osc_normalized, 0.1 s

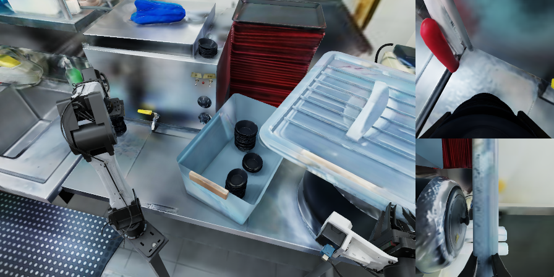R 225 -266 425, 93 36 -1, 0 1 100, 15. L 235 604 129, 32 38 -87, 78 -63 1, 74. Camera -94 -139 784, 53 41 -74, 61 -79 0

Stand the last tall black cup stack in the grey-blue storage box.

[0.000, 0.000, 0.000, 0.000, 0.000, 0.000, 1.00, 0.000, 0.000, 0.000, -0.004, 0.004, 0.001, 0.31]
